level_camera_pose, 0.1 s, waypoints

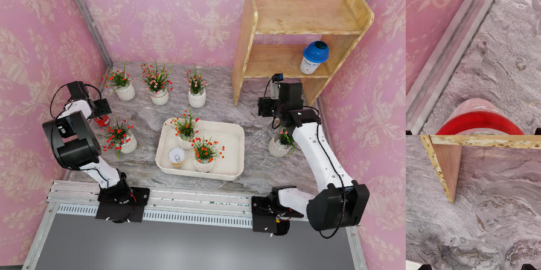R 260 664 518, -7 65 76, 100 0 10, 66. L -473 816 572, -24 83 50, 91 0 42, 91. Camera 902, 1 87 49, 100 -1 0
R565666380493565576600500510066 L382704393476583550591500542091

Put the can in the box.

R565666380492564576600500510067 L382704393476583550590500543092
